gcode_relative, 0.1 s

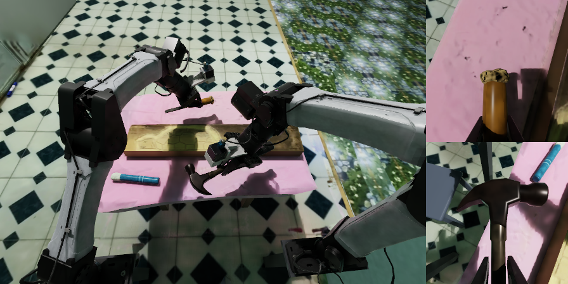R 214 -43 112, -25 56 -79, 90 43 1, 22. L 498 12 75, 15 -54 -83, -95 -31 4, 24. Camera -8 21 583, 55 -8 -83, -8 -100 4

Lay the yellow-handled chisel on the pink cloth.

T1 G91 G1 X0.0 Y0.0 Z0.0 A0.0 B0.0 C0.0 S0.0
T2 G91 G1 X0.0 Y0.0 Z0.0 A0.3 B0.0 C0.0 S0.0
